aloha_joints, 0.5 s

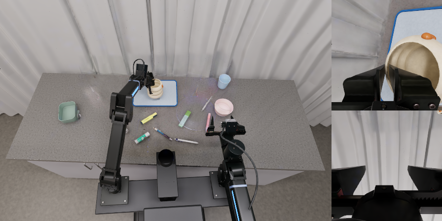R joints 0 3 1 -2 1 1, 246 -254 305, 100 -2 -9, 3 100 2, 85. L joints -13 155 125 -17 12 -110, 635 63 121, 59 -35 -73, -81 -16 -57, 7. Camera -148 28 1116, 49 -3 -87, -6 -100 0
[-0.228, 2.704, 2.174, -0.296, 0.205, -1.916, 0.08, -0.002, 0.054, 0.011, -0.029, 0.025, 0.021, 1.00]

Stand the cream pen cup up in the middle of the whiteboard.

[-0.223, 2.760, 2.275, -0.303, 0.210, -1.905, 0.00, -0.002, 0.054, 0.011, -0.029, 0.025, 0.021, 1.00]
